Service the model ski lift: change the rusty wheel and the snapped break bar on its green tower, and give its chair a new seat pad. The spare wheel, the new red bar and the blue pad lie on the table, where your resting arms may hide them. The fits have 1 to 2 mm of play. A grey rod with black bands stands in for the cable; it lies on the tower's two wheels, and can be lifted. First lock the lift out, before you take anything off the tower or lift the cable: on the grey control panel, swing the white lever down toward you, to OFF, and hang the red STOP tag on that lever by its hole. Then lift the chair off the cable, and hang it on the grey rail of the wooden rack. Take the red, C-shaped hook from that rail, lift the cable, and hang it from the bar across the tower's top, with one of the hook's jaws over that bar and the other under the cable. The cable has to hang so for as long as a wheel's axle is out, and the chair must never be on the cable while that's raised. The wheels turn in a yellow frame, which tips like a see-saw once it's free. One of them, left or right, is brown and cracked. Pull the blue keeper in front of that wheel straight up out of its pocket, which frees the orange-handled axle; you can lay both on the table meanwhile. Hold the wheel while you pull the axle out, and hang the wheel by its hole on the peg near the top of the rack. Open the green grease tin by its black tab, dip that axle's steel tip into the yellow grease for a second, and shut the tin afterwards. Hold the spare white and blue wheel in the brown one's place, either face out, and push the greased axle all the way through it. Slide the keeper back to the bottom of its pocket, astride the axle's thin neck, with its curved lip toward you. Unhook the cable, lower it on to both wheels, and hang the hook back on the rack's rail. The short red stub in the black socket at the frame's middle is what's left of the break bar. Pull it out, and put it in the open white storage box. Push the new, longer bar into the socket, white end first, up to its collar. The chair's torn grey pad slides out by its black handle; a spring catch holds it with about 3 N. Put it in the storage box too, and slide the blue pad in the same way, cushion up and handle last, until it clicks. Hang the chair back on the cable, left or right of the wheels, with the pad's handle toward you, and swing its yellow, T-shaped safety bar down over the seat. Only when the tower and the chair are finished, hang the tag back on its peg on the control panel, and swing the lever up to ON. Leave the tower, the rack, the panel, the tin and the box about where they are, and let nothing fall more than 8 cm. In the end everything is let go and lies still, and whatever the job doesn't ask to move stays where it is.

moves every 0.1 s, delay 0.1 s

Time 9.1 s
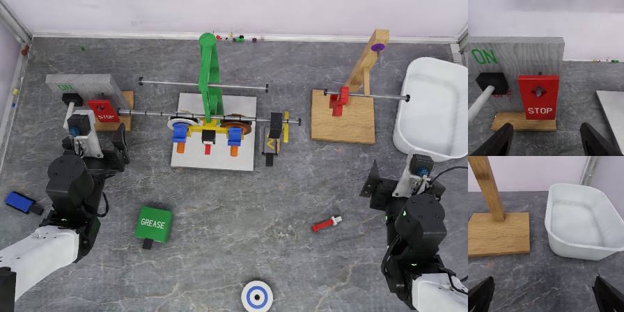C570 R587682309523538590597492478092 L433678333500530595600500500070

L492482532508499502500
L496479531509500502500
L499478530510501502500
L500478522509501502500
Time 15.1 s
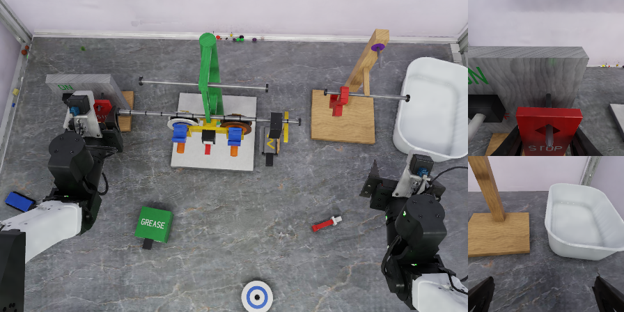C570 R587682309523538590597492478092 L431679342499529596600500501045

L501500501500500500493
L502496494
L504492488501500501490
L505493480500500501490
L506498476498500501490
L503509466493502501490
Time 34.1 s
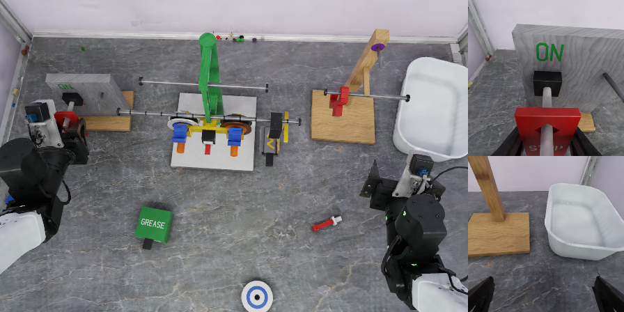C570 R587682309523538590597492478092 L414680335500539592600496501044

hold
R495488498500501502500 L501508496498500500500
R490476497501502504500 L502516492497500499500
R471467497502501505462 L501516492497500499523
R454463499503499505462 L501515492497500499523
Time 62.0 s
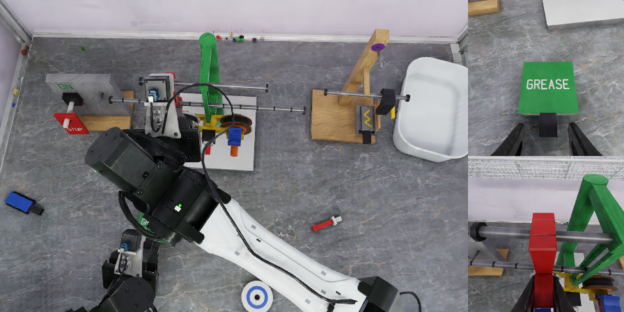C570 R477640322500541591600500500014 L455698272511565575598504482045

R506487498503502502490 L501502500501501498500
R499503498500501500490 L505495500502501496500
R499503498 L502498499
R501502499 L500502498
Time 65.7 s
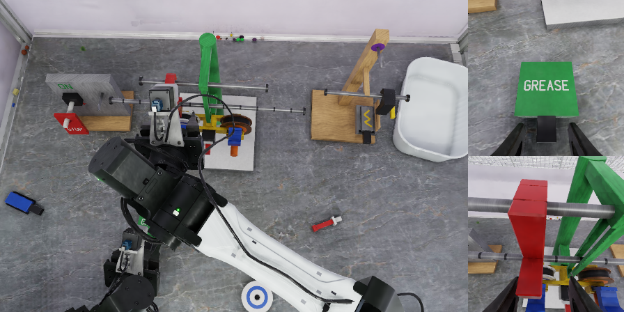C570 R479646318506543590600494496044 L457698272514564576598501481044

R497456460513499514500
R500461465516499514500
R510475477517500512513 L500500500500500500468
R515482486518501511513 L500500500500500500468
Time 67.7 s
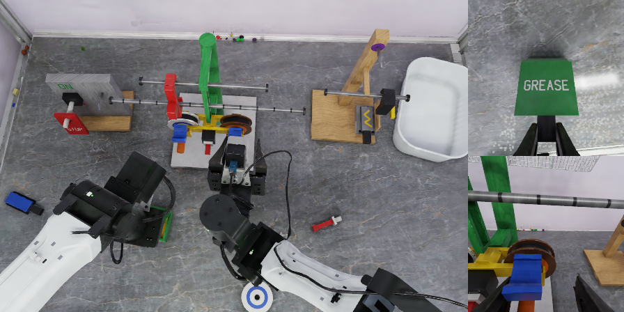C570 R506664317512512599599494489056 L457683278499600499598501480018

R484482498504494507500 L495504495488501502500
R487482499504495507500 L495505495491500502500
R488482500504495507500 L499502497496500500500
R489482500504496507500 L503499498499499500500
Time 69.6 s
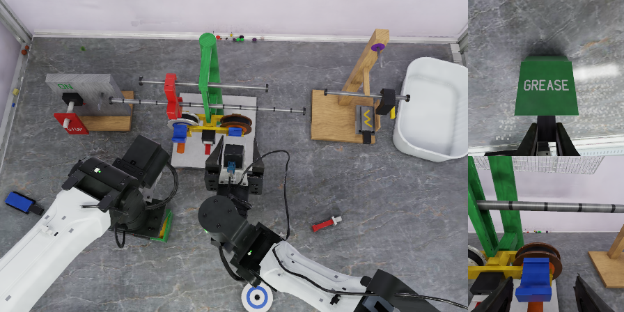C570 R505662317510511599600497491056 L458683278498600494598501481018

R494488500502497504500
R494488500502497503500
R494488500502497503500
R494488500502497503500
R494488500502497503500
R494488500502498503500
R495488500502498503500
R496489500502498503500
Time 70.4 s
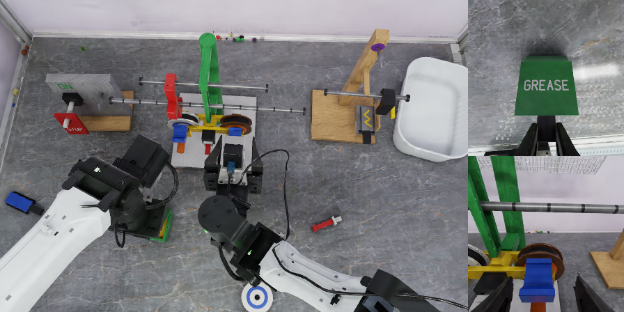C570 R504662317508510599600498492056 L458683278498600493598501481018

R498491500502499502500
R498491500502499502500
R499491500502499502500
R499491500502499502500
R501495507502500501500 L500500500500500500524
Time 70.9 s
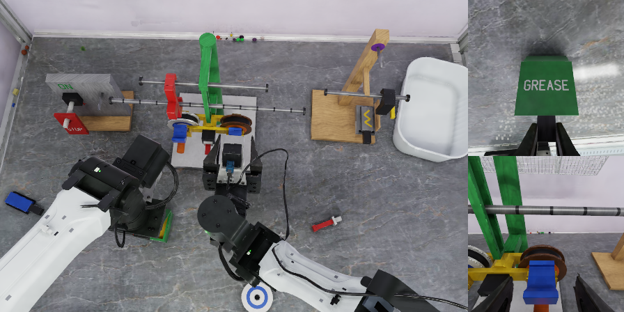C570 R503661317508510599600498493056 L458683278498600493598501481018

R504500514 L500500500500500500524
R505497516502501501500 L502490503501502498516
R506495516502501500500 L504481506502503497500
R504495511 L498475513510503492500
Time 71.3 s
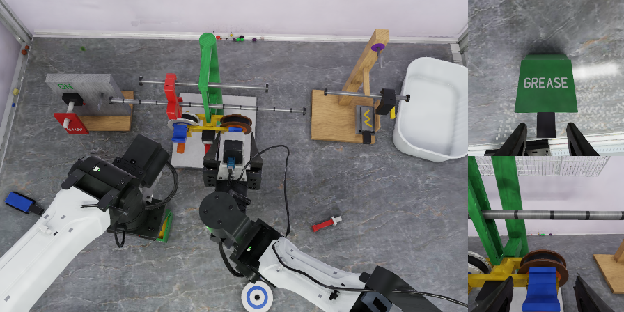C570 R504661320508509599600499492056 L458680279499600494598500480042

R501495507 L491475517518503487500
R497499501501499501500 L481474516526503485500
R493502497500498501500 L476472518532502484500
R494503497 L478472520536503486500
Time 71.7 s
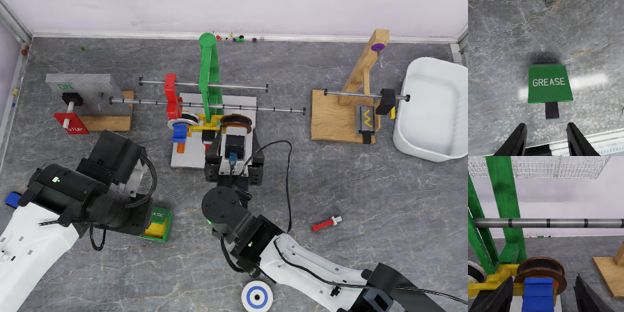C570 R504660321508509599600500492056 L453672281512598512597491479042

R496503499 L479473524538504488500
R497502499 L480472526540505491500
R498503500 L479470527542505494500
R498503500 L479469526543504498500
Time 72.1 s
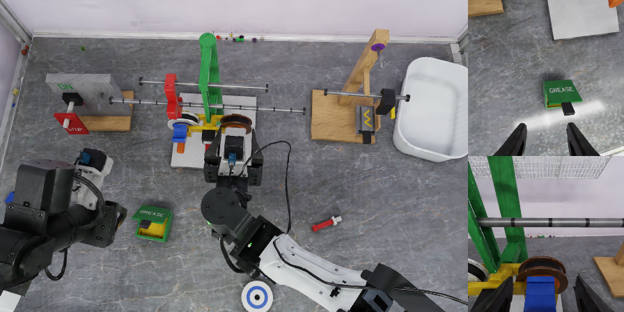C570 R504660320507509599600500493056 L445664285523587544596487475042

R498503500 L478469524543503500500
R498503500 L479473521538502503500
R498503500 L480476518534501504500
R498502500 L486481516526501503500
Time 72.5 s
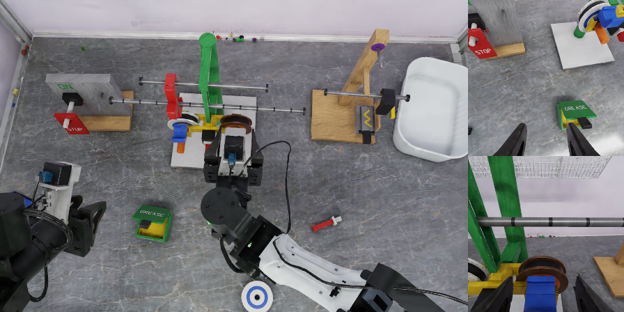C570 R504661321507509599600500493056 L438659287523567570596495473042

L490485514520500502500
L494487513514500501500
L497489511511501501500
L500487509509502501500
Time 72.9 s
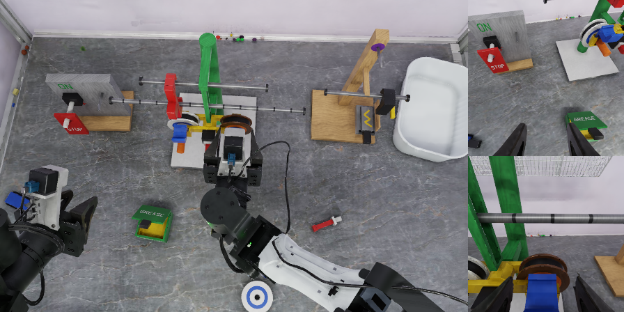C570 R503661321507509599600500493056 L436657289523560577596498473042

L503483507508502502500
L502484507508502502500
L501484507508501501500
L499486507507501501500
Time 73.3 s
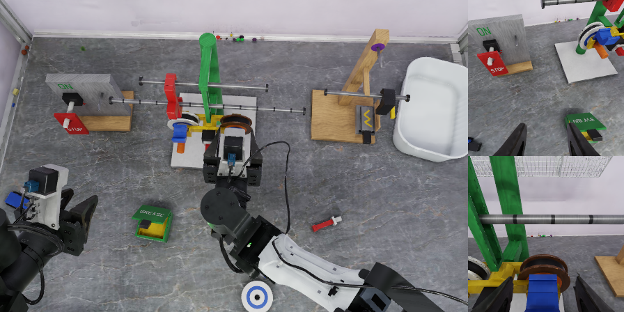C570 R503661320507509599600500493056 L436657289523559577596498472042

L499486507507501501500
L499486507507501501500
L500486507507501501500
L500487506507501501500
L500488506507501501500
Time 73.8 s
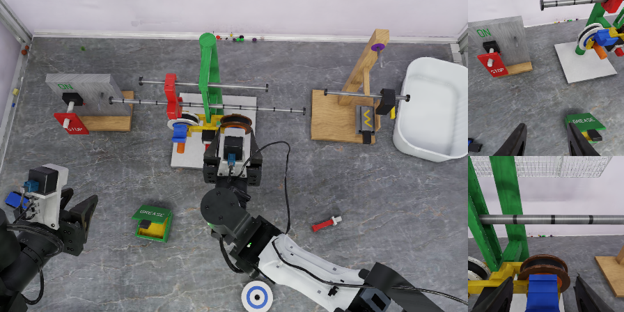C570 R503661320507509599600500493056 L436656289524559578596499472042

L500488506507501501500
L500488506507500501500
L500488506507500501500
L499488506507500501500
L499489507506500501500
L499489507506500501500
L498489507506500501500
L499489506506500501500
L499489506507500501500
L499489506506500501500
L499489507506500501500
L499489507506500501500
L499489507506500501500
L499489506506500501500
L499489506506500501500
L499490506506500501500
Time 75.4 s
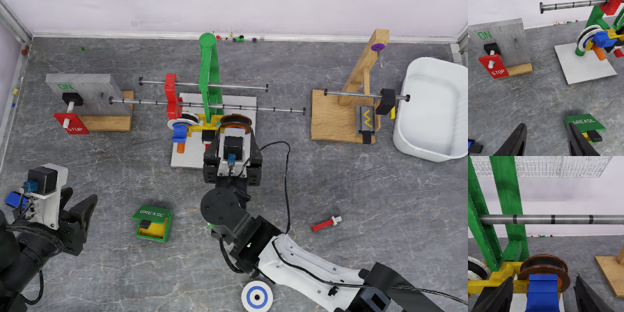C570 R503661320507509599600500493056 L436655289524558578596499472042

L499491505505500501500
L499492505505500501500
L499492505504500501500
L499492505504500501500
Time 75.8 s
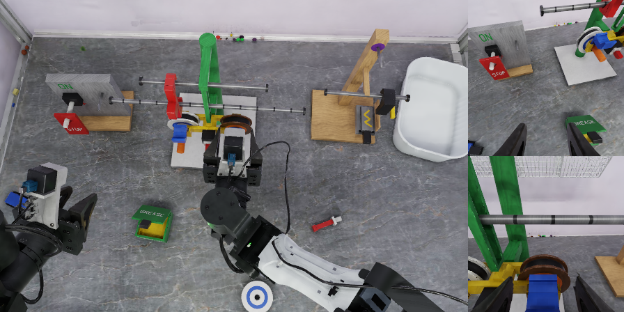C570 R503661321507509599600500493056 L436655290524557579596499471042

R500500500500500500462 L499493504504500501500
R500500500500500500462 L499493504504500501500
R500500500500500500480 L499493504504500500500
R500500500500501500495 L499494504504500500500
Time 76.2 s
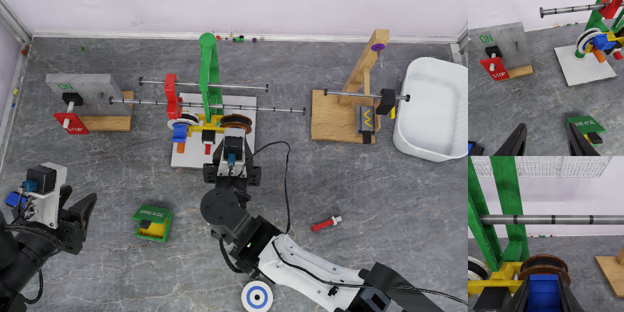C570 R503661320507509599600500493024 L436655290524557579596500471042

R500500500500501500495 L499494504504500500500
R501500500500500500495 L500494504504500500500
R504494499496501495505 L500494504504500500500
R506487497491502490500 L500495504504500500500
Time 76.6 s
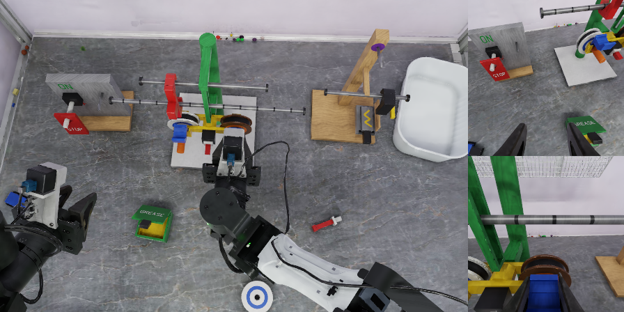C570 R503661321507509599600500493024 L436654290524557579596500471042

R506478498491503486500 L499495504504500500500
R507467498493504486500 L499495503503500500500
R504481498494503480500 L499495503503500500500
R502500499493503473500 L500495503503500500500
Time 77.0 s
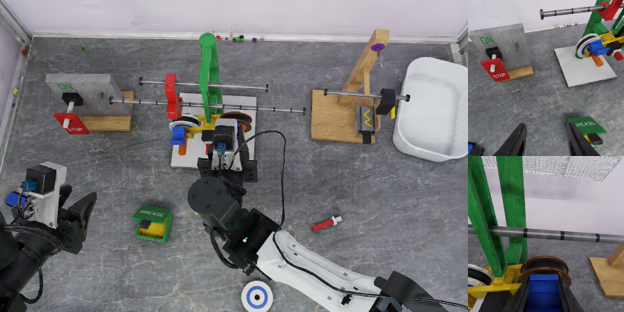C570 R502657321509516598599489493024 L436654290524556579596500471042

R501501498495503475500 L500496503503500500500
R501500498496503477500 L500495503503500500500
R502493498498503483500 L499496503503500500500
R502485497499502489500 L499496503503500500500
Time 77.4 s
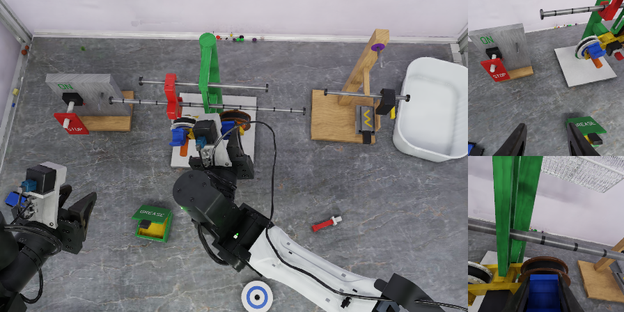C570 R500655321513519597595469494024 L436654290524556579596500471042

R504477497501503495500 L500496503503500500500
R505471496501503498500 L500496503503500500500
R506469496502503500500 L500496503503500500500
R506466496502503501500 L499496503503500500500
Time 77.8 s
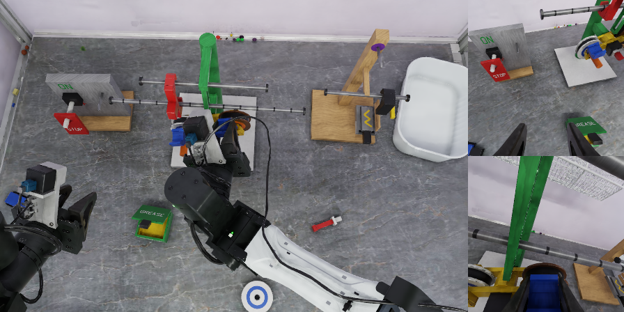C570 R498651321513519597594466494024 L436654290524556579596500471042

R506464496503503503500 L499496503503500500500
R506462496504503504500 L500496503
R507468496503502504500 L500496502
R508474496503502503500 L500497502
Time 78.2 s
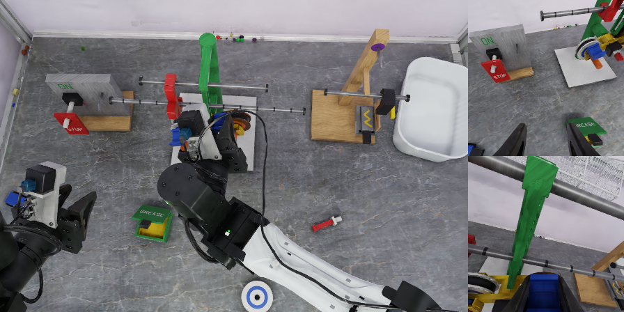C570 R497646321513517598594468493024 L436654290524556579596500471042

R505493498500501500500 L500497502
R500508500498500498500 L500497502
R500507500 L500497502
R500506500 L500497502
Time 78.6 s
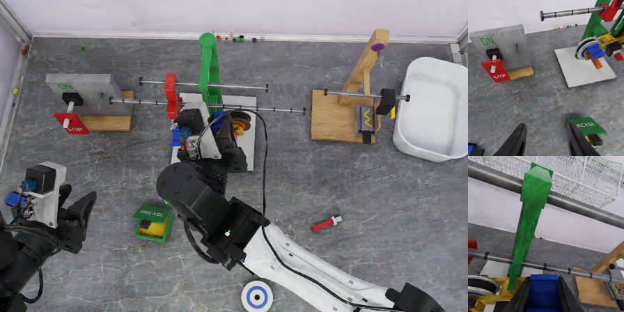C570 R497646321513518598594468493024 L436654290524556580596500471042

R501504500 L500497502
R501502499
hold
hold
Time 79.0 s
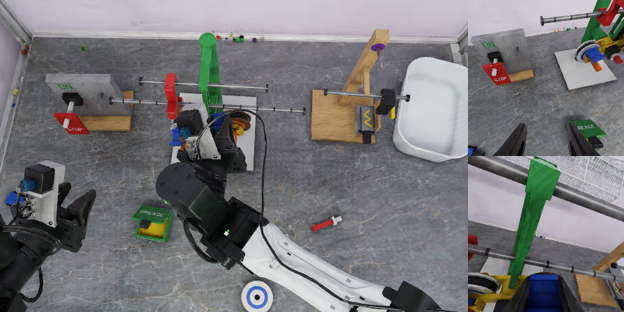C570 R497647321513518597594467494024 L437653291524554580596500471042

hold
hold
hold
hold
hold
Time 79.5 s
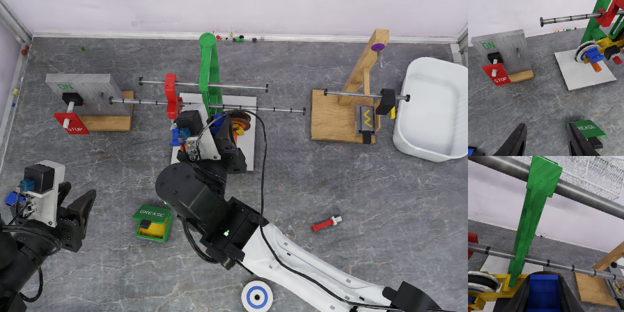C570 R497648321513519597594466494024 L437653291524554581596500471042

hold
hold
hold
hold
hold
R501498500
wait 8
R509495488500502499500
R516492475499504499500
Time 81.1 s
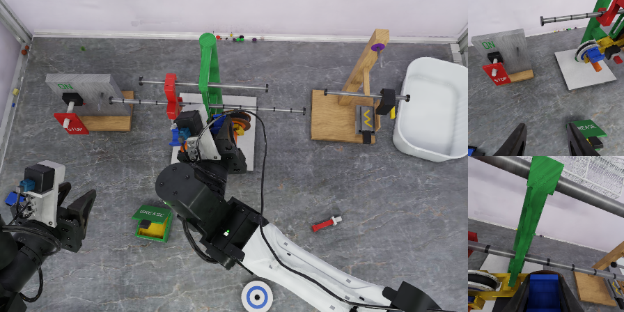C570 R497648321514519597594466494024 L437653291524554581596500471042

R514489467497503500500
R510484464495501501500
R507487471491500502500
R506493478487499501500
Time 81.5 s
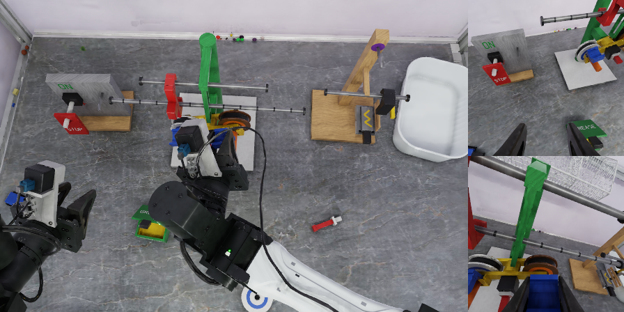C570 R497644311513523596594466495024 L437653291524554581596500471042

R505508483482500498500
R504523483478499495500
R504528479475498495500
R505533475472498494500
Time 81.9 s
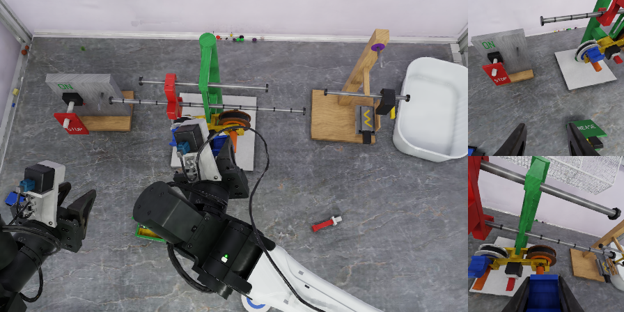C570 R497642307513537592595469500024 L437653291524554580596500471042

R505536471468498494500
R505535467465498495500
R507537466462499496500
R510540466460500497500
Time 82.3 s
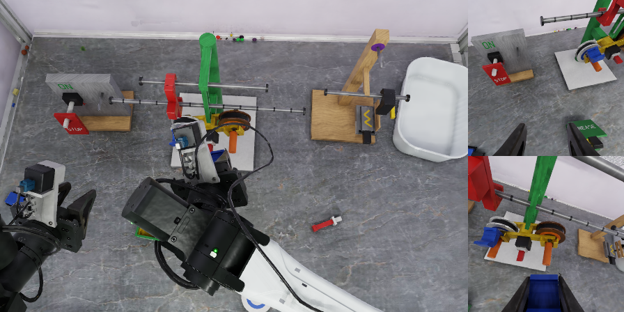C570 R496646301509560579595472510024 L437653291524554580596500471042

R510546464458499497500
R508550461457499497500
R507555460457498497500
R504557459458498498500
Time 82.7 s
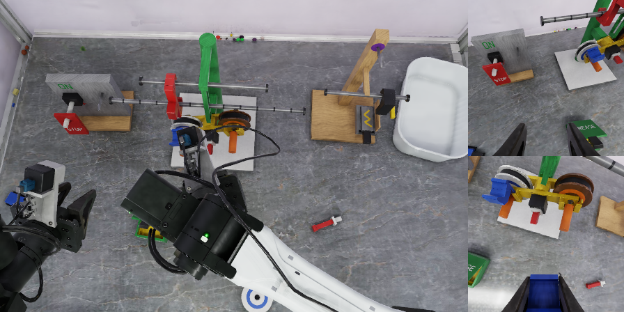C570 R495656292506584554596480521024 L437653291524554580596500471042

R506564458457497497500
R507569457457496497500
R506573460458496498500
R504576462460495499500
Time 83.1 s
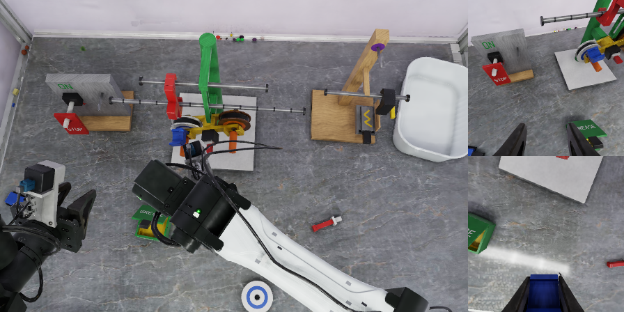C570 R495673283504598520596491528024 L437653291524554580596500471042

R504576467464496499500
R504574472469497499500
R505562479477498499500
R506550485484498499500
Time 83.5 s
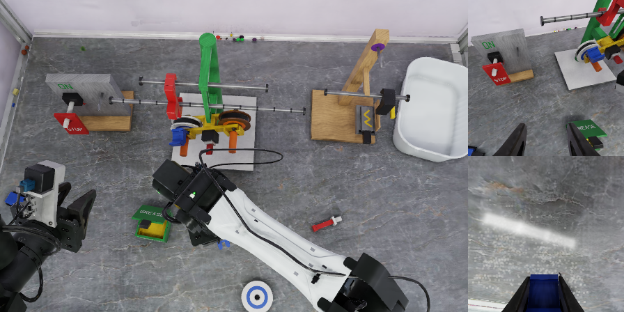C570 R495695276505600491595498531024 L437653291524554580596500471042

R507537488490498499500
R509530490492499498500
R510523491493499498500
R510518492493499497500
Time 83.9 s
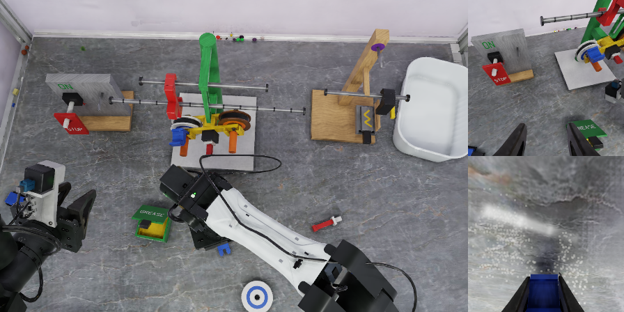C570 R495702274503599487595501531024 L437653291524554580596500471042

R508510489493499497500
R506505486494500496500
R506505486494500496500
R507505487494500496500
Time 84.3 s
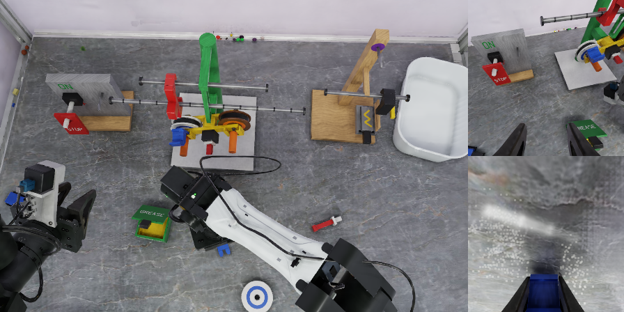C570 R495703274503599487595501531024 L437653291524554580596500471042

R507505488494500496500
R508505489494500496500
R508505489494500496500
R508505489494500496500
R508505489494500496500
R508505489494500496500
R507505490494500496500
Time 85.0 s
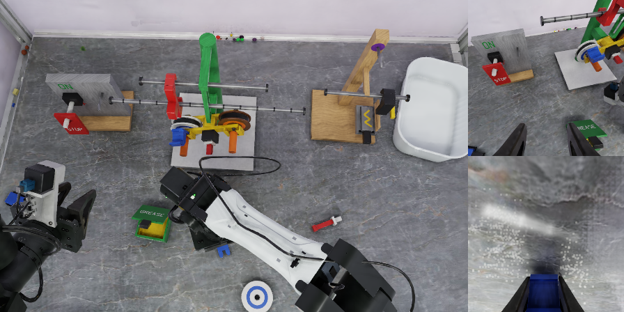C570 R495703274504599486595500531024 L437653291524554580596500471042

R506504492495500497500
R504502495497500498500
R502500497
R501500498
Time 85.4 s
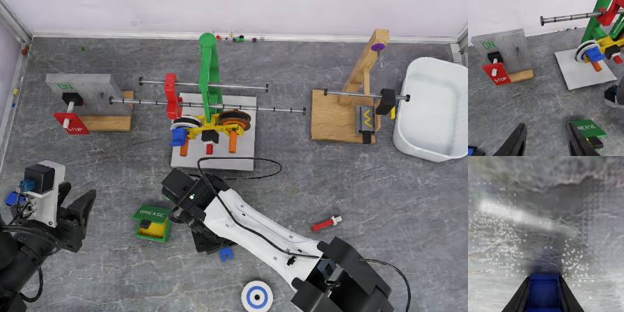C570 R496704272506598482595499531024 L437653291524554580596500471042

hold
hold
hold
hold
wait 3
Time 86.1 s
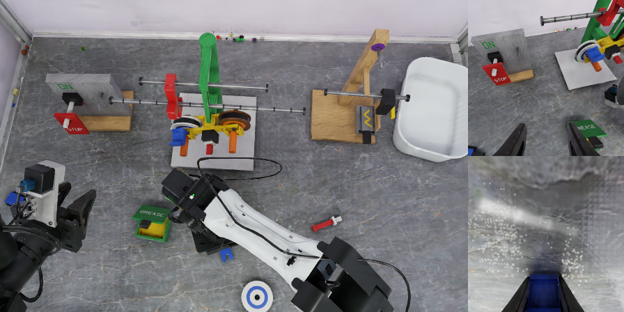C570 R497704272507598482595499531024 L437653291524554580596500471042

hold
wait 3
R500500500500500500523 L491511495498500501500
R500500500500500500523 L483521491496500502500
R503481499500500501515 L460527494498489503500
